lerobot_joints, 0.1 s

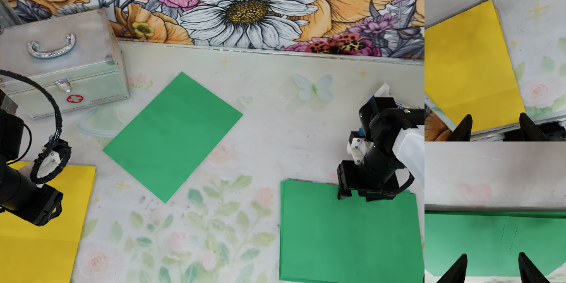R joints 2 124 96 -75 0 2, 358 -287 49, -22 -1 -98, 1 -100 0, 57. L joints 8 91 71 -70 0 27, 273 342 121, 0 0 -100, -33 -94 0, 55. Camera 149 3 772, 40 3 -92, 8 -100 0
{"right_j1.pos": 2.5, "right_j2.pos": 123.7, "right_j3.pos": 95.8, "right_j4.pos": -74.6, "right_j5.pos": -0.1, "right_j6.pos": 2.5, "right_grip.pos": 61, "left_j1.pos": 7.9, "left_j2.pos": 91.2, "left_j3.pos": 70.9, "left_j4.pos": -69.8, "left_j5.pos": 0.0, "left_j6.pos": 27.1, "left_grip.pos": 59}

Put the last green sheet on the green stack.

{"right_j1.pos": 11.8, "right_j2.pos": 120.7, "right_j3.pos": 99.0, "right_j4.pos": -73.2, "right_j5.pos": -0.5, "right_j6.pos": 1.0, "right_grip.pos": 69, "left_j1.pos": 8.0, "left_j2.pos": 91.3, "left_j3.pos": 70.9, "left_j4.pos": -69.9, "left_j5.pos": -0.1, "left_j6.pos": 26.8, "left_grip.pos": 60}
